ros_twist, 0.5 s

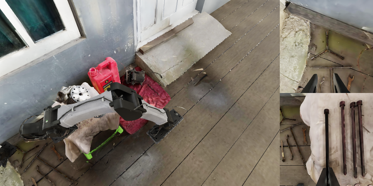R 279 97 326, 43 2 -90, -1 -100 -3, 5. L 449 408 181, 45 17 -88, 34 -94 -1, 29. Camera -120 -17 1014, 39 -34 -85, -66 -75 -1

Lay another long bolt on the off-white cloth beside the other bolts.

right_twist: {linear: {x: 0.018, y: 0.001, z: -0.011}, angular: {x: 0.00, y: 0.00, z: -0.01}}
right_gripper: {position: 0.000}
left_twist: {linear: {x: 0.000, y: 0.000, z: 0.000}, angular: {x: 0.00, y: 0.00, z: 0.00}}
left_gripper: {position: 0.030}
